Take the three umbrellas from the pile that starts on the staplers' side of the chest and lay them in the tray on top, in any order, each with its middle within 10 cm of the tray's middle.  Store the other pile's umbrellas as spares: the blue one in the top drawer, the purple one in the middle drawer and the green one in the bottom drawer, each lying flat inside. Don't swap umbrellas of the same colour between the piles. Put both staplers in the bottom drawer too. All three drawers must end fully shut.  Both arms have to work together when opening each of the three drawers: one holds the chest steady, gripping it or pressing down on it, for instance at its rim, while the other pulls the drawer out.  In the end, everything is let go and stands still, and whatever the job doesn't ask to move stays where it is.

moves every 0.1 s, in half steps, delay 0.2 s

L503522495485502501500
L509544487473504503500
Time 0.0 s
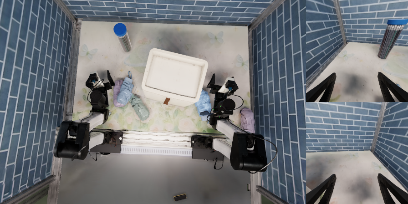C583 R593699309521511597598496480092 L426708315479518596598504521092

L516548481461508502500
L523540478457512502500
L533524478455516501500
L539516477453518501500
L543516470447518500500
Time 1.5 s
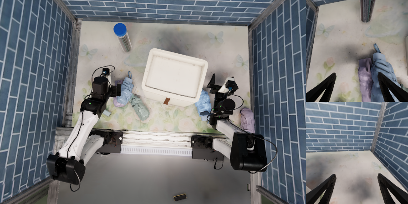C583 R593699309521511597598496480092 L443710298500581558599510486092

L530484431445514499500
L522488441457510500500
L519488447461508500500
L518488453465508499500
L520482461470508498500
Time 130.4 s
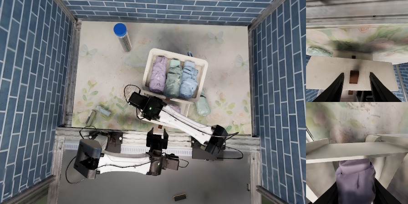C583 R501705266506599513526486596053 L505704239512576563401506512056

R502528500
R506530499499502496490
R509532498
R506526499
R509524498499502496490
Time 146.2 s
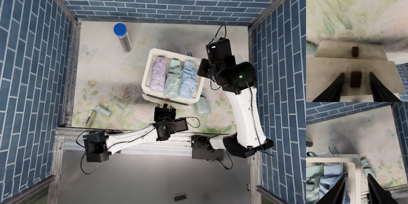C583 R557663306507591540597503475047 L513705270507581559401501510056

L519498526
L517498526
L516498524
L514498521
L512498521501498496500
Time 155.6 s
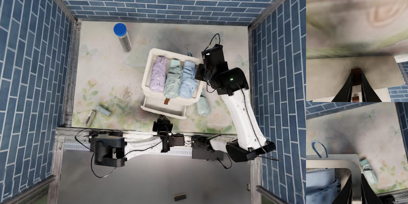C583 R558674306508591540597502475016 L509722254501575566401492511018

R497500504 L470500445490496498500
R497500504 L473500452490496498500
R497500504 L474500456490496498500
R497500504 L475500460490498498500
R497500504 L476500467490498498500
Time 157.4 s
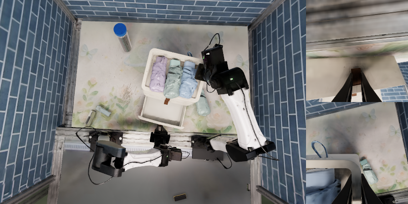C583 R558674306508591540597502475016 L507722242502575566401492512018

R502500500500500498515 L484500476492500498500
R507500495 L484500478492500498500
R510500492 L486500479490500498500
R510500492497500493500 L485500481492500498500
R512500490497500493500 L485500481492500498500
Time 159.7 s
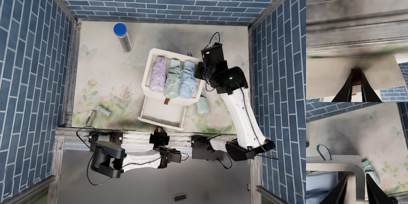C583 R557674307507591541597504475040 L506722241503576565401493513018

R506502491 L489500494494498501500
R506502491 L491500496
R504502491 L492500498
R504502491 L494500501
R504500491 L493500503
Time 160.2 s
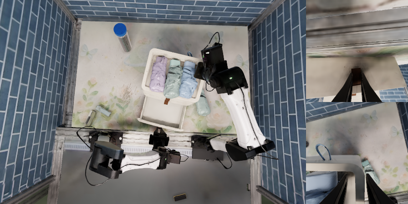C583 R557674307507591541597504475040 L506722239504577563401495513018

R508494481493500496500 L493500503499500504514
R512488472487500495500 L493500503499500504513
R511460474489498496500 L492500498501500504511
R508436481491498496500 L495504497
R508424489497494495500 L498506491501504504513
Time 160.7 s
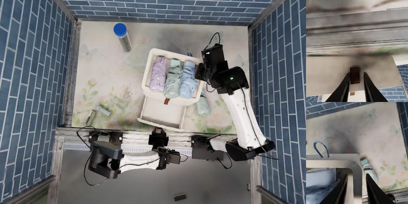C583 R558671305508592539597503475040 L505722239503578563401495510031

R512426492501488494500 L500506488501504504512
R513458488499490494500 L504506489501506504506
R529484465496484491500 L506506491501506504511
R546502446493480486500 L507508493502508502510
R555518429491478486515 L509506496502508502507
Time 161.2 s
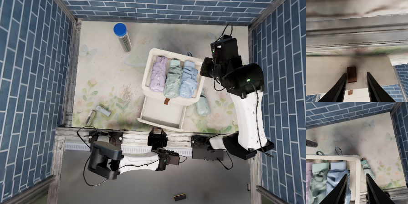C583 R557657306506589544598504479040 L503721238502578563401495509046

R550518422496476491515 L509508496502508502500
R538526430497474493508 L511508498502506502500
R529540445497476495513 L511506498502506502500
R525550456496476497513 L511508498502506502500
R525560458496476499507 L511508498502506502500
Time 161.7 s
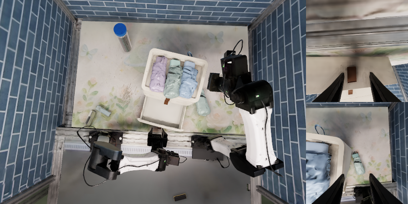C583 R569663290509592538599494492060 L503721237502578563401495509055

R513540474500482502500 L511506498501508504500
R511540478502482502510 L511506498501508504500
R508546479504482503510 L511508498501508504500
R515566466500482502505 L511508498501508504500
R509546475501486504500 L511508498501508504500
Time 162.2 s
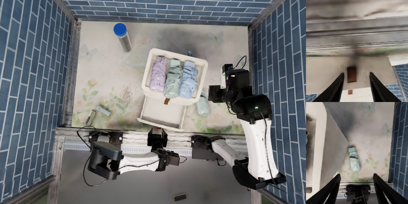C583 R574675282508593535600491502076 L503721237502578563401495509055

R501546486503486505510 L511508498501508504500
R495556493503484507510 L511508498501508504500
R497578485499482506505 L509506498502506502500
R492582488498482508505 L509506498
R484580497500482508500 L509506498
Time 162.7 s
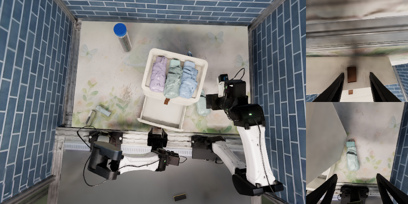C583 R576689275506595531599491509086 L503721237502578563401494510055

R479572502502484509500 L508506500
R482552507504488509500 L506506499
R483540505505490507500 L506506499
R485532505503492507500 L506506499
R486534499501492506500 L506506499
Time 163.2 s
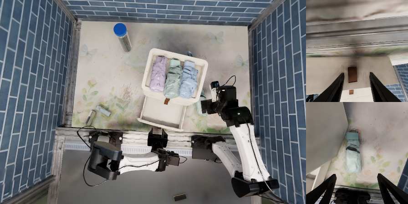C583 R575703273502596528598493517091 L503721237502578563401494511055

R487532495499494506500 L506506499
R487528495499494506500 L506506501
R487524495499494506500 L506504501
R488518498499494506500 L504500501
R489518496497494505500 L504498501
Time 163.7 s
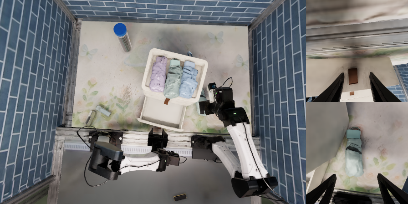C583 R575709272501596527598493518091 L504722237502578563401494511055

R489518492495496505500
R490522490495496505500 L504498501
R490520488493496505500 L504498501
R489516492495496503500 L504498501
R491510494497496504500
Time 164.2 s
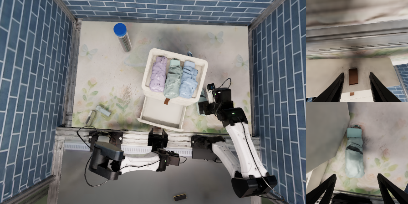C583 R575711271501596526598494519091 L504722237502578563401494511055

R491510494497496504500
R493510495
R493508495
R493508495
R493508495
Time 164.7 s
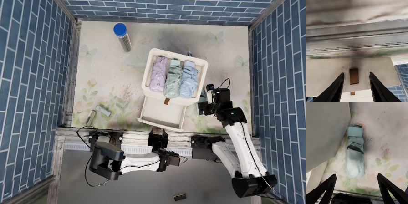C583 R574712271501597526598494520091 L504722237503577563401494512055

R493508495
R493508495
R495508495
R495506497
R496504497
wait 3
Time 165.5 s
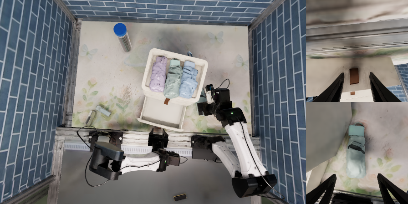C583 R573713271499597525598495521091 L504722237503577563401494512055

hold
R497506514505502503500
R494510527513504505500
R494532529517506505500
R494550529519508506500
R495560524515506505500
R495552524514506503500
R495538525512504502500
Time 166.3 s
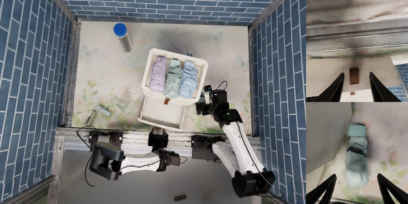C583 R573722272498596529598496520091 L504722237503577563401494512055

R498530522510504502500
R501524516506506501500
R502520513504506501500
R502516509502506500500
R503514507
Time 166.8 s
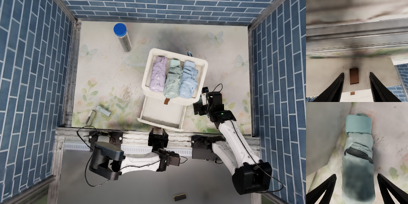C583 R572730273498595530598496520091 L504722237503577563401494512055

R503510505
R504510503500504500500
R504510499
R505512497498504500500
R505510497
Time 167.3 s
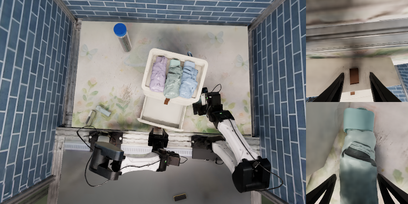C583 R572733273498595530598496520091 L504722237503577563401494512055

R504504501
R504500503
R504500503
R504500503
R504500503
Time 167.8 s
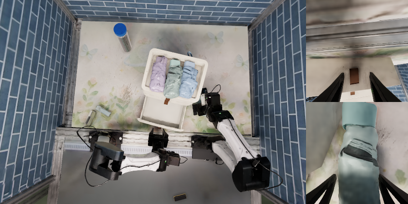C583 R572734272498596529598496519091 L504722237503577563401494512055

R504500503
R504500503
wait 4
R500500500500502500460
R500500500500500500460
R500500500500500500460
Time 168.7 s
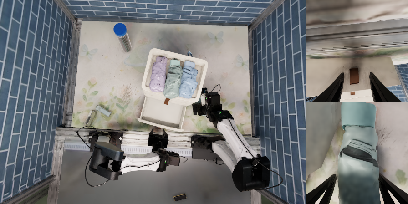C583 R572734272498596529598497518072 L504722237503577563401494512055

R502500500500500500460
R500500500500500500460
R500500500500500500460
R500500500500500500460
R503494486494500499490
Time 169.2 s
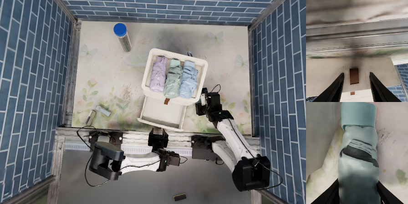C583 R572734272498596529598497518056 L504722237503577563401494512055

R506488473488500498490
R514462460484496491490
R522436451481490484490
R533408447485480474490
R540388453492472470490
R544390442491464465490
R545400427487460463490
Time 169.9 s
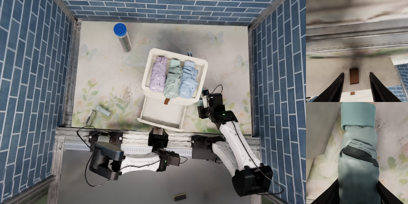C583 R576723265504597522597491523056 L504722237503577563401494512055

R541416416483456462490
R536422413483454464490
R527428418486452471490
R520432422487450475490
R508440430489450482490
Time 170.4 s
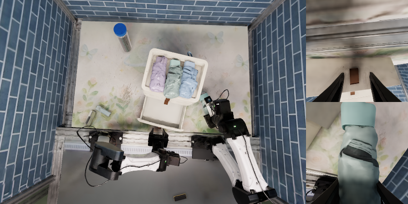C583 R581709255516597520587477544056 L504722237503577563401494512056

R496448438493448486490
R484456450495450493490
R473462462498452500490
R453468478501456506490
R433470491505458513490
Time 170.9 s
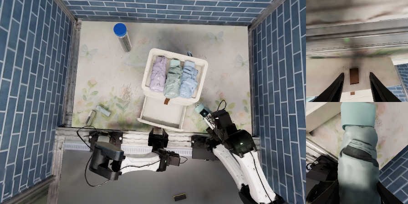C583 R579699243515596522564473572056 L504722237503577563401494512056

R416474502507464518490
R410476511506472520490
R407478518508480522490
R401482525509484524490
R397482526511486525490
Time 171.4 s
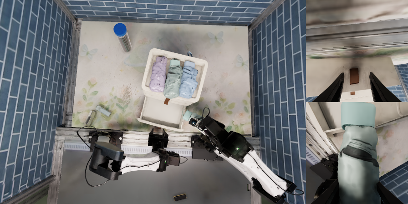C583 R565698242503597524542477588056 L504722237503577563401494512056

R393484527511486525490
R411480525512490523490
R411482529511492525490
R408484533513494525490
R397488536513490525490
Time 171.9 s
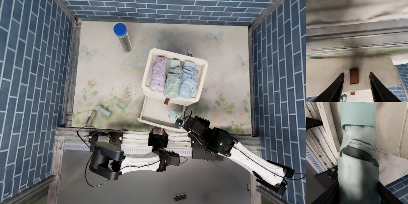C583 R550699244496597525534478591056 L504722237503577563401494512056

R412484531512492523490
R413488538514494523490
R412488542514494523490
R409492545514492521490
R420490541515492519490
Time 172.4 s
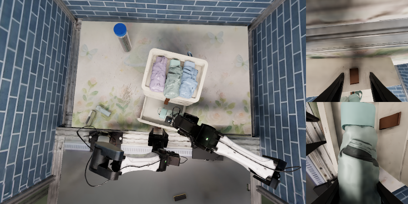C583 R537703249490596527532478592056 L504722237503577563401494512056

R433488540515494519490
R442486537513494517490
R450490535512494513490
R459492531510496510490
R464488527510496510490
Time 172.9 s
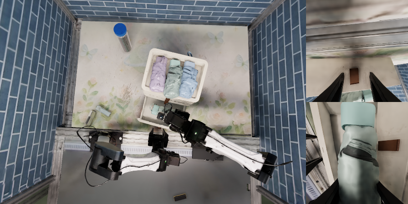C583 R528707254486595529531477592056 L504722237503577563401494512056

R468484528510496510490
R473484525508498510490
R477486524509498508490
R479488524507498507490
R481490523507498505490
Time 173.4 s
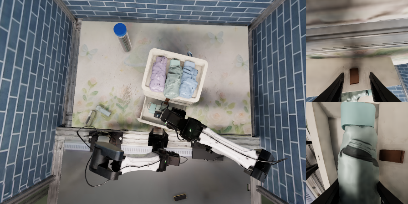C583 R524710256485594529530476592056 L504722237503577563401494512056

R482488521507498505490
R482484517507498507490
R483480515507498507490
R485480515507498507490
R485480513507498507490
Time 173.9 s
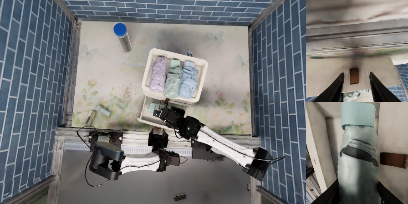C583 R524711257486595529530476592056 L504722237503577563401494512056

R485480513507498507490
R485480513507498507490
R485480513507498507490
R485480513507498507490
R485480513507498507490
R487482512505500507490
R490484508505500505490
R495488507
R495490505
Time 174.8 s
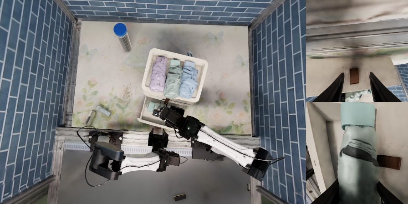C583 R523710259484594531530475592056 L504722237503577563401494512056

R495490505
R495490505
R495490505
R495490505
R495490503
R497492504
R500494502
R500496500
hold
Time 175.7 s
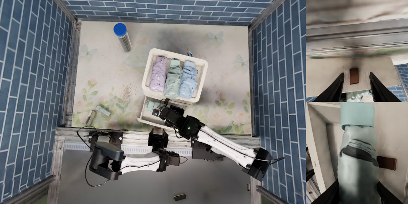C583 R522709259483593532530474592056 L504722237503577563401494512056

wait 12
R495502503500500502490
R490506508501498504490
R489518512503498505490
R489532514503498505490
R495552513
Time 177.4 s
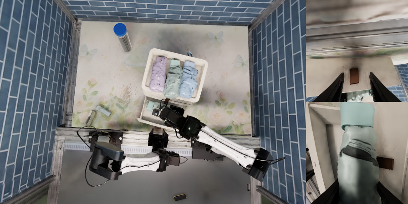C583 R521709260481592533530473592056 L504722237503577563401494512056

R504570509
R507578507
R506578509
R504574509
R503568507
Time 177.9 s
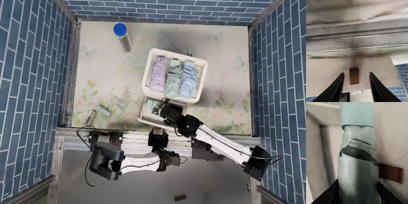C583 R521716263480591535530471591056 L504722237503577563401494512056

R502558502
R505552497494498499490
R507548495493498496490
R511548494493498496490
R514548491491498494490
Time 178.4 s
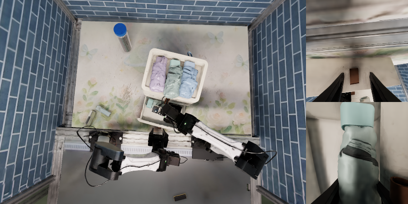C583 R521723265479591536530471591056 L504722237503577563401494512056

R516546489491498494490
R517544487491500494490
R517546487491500492490
R517542487489500492490
R515538487491500494490
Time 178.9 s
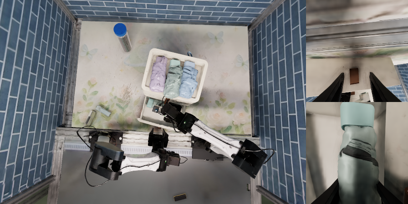C583 R521725266479591536530471591056 L504722237503577563401494512056

R515532487491500494490
R515530487491500494490
R515530487491500494490
R515530487491500494490
R515530487491500494490
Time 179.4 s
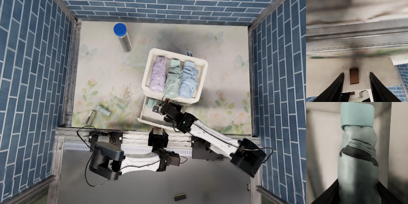C583 R521726266480591535530471591056 L504722237503577563401494512056

R515530487491500494490
R515530487491500494490
R513528486493500495490
R508520489495500497490
R503508495
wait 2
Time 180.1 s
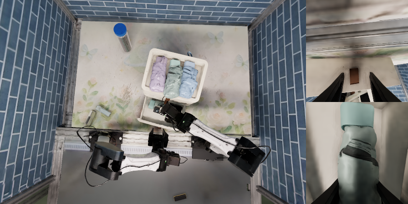C583 R523730264483593533529473592056 L504722237503577563401494512056

hold
hold
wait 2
R500502498500500500514 L486496489496492499500
R500502498500500500511 L472494476493484496500
R510498492497502495510 L452480464489478496500
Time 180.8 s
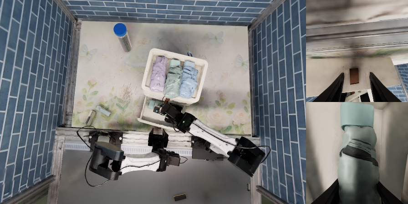C583 R523730264482593533529473592056 L504722237502577563401494511056

R520494484492504490500 L437466459484472491500
R522496482492504490500 L449464469485476491500
R521474478492504490500 L440458494484474491500
R515452476496502491500 L425460516483472493500
R515446476496502491500 L425464520485474495500
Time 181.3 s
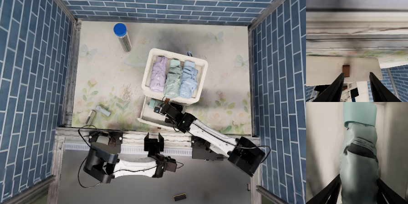C583 R525730263484594531530475592067 L497718231499581558400497501056

R513434476497504493500 L420466533484472497500
R521432478499508494500 L419474537484472499500
R525426476501510494500 L414480542484472499500
R535422476505516497500 L410482541482472498500
R548422475508520500500 L413484538480474496500
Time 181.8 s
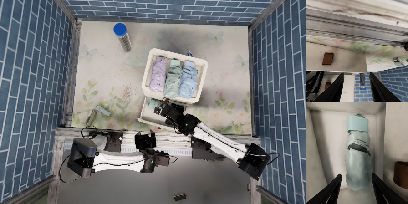C583 R524719261484594531532475591067 L485712236493586551401500487056

R556426475510522502500 L414490534480476498500
R568430475511526504500 L414494532480476498500
R574434478513528509500 L412498531480476498500
R573444482513526507500 L422500525480480498500
R576450489513526509505 L422502525480478498500
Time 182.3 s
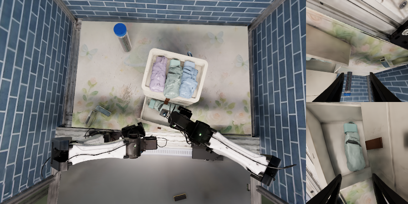C583 R531703257480589541546472584067 L467708245487591539407502464056

R581458494513528509505 L424504525478478498500
R572472496509524504500 L435506520482482498500
R574468507511526504500 L437506518482482496505
R573464515513526505500 L437506520481480494505
R562468515511524504500 L445508518483482495500
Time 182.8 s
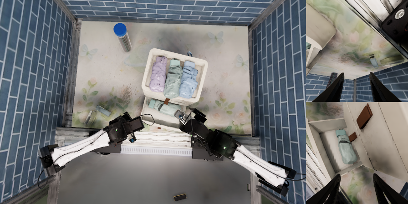C583 R541692257474581552560471575071 L453707252483594529415501447057

R557458520513522505509 L447506518485484495500
R556448526513522507509 L450508516485486493500
R551442529515522507500 L450508516485484493500
R549430530518522510500 L447508520487482491500
R545428529518520510500 L447510520490482488500
